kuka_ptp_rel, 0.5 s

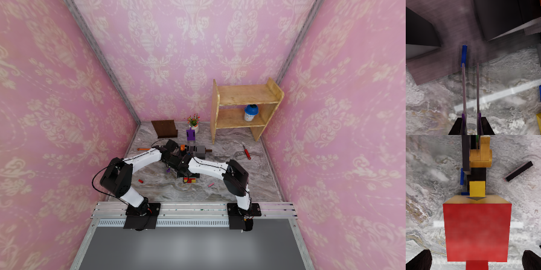R joints 66 110 88 -61 12 65, 191 32 99, 22 1 -98, 1 -100 -1, 92. L joints -27 94 58 -40 -2 -10, 295 158 56, 22 -9 -97, -29 -96 2, 19. Camera -111 -54 898, 62 0 -79, 0 -100 0

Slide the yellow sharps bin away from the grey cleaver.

R: GRIP(92.4)
L: PTP_REL {A1 0.11, A2 -0.10, A3 -0.25, A4 0.44, A5 0.22, A6 -0.11}
L: GRIP(18.1)
